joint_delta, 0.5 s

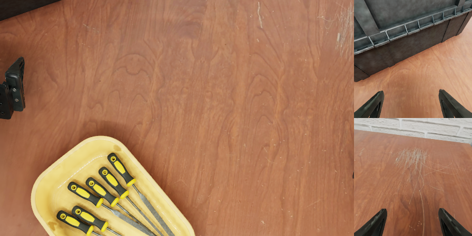R joints 3 86 21 37 0 -5, 374 -285 67, 87 5 -49, 10 -99 8, 75. L joints 4 89 23 38 -1 3, 383 335 73, 88 8 -47, 6 -100 -5, 75. Camera 144 0 756, 28 5 -96, 18 -98 0

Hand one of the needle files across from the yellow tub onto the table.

R527421630161453563467 L308348585104282247435
